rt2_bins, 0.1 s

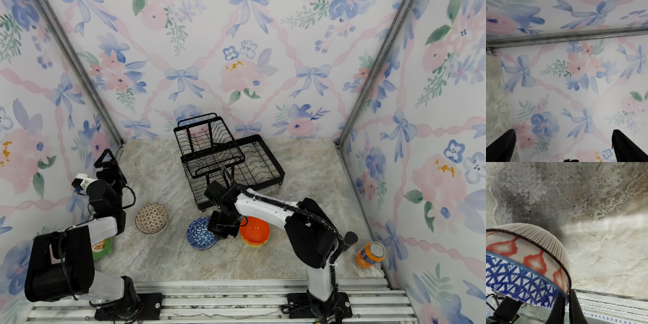R 203 32 79, -17 33 -93, -28 -92 -28, 5. L 413 412 247, 95 30 9, -5 -12 99, 93. Camera -125 -42 895, 64 -2 -77, -1 -100 2

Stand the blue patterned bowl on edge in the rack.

0 126 126 137 125 130 128 255 128 128 128 128 128 128 0
